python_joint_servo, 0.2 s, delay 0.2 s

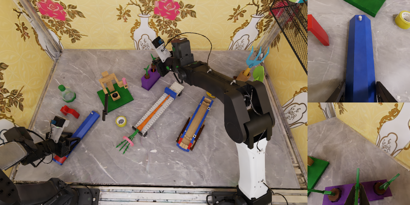R joints 24 130 99 -1 -20 -12, 548 8 139, 59 64 -50, 74 -67 1, 5. L joints 42 83 24 -21 45 63, 227 351 24, 57 -44 -70, -47 -87 16, 47. Camera 10 -9 726, 49 3 -87, 2 -100 -2
right.servo_j([0.422, 2.262, 1.728, -0.020, -0.347, -0.216])
right.gripper.move(0.005)
left.servo_j([0.730, 1.448, 0.418, -0.359, 0.786, 1.096])
left.gripper.move(0.047)

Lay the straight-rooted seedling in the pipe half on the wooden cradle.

right.servo_j([0.424, 2.127, 1.707, -0.100, -0.367, -0.237])
right.gripper.move(0.001)
left.gripper.move(0.003)
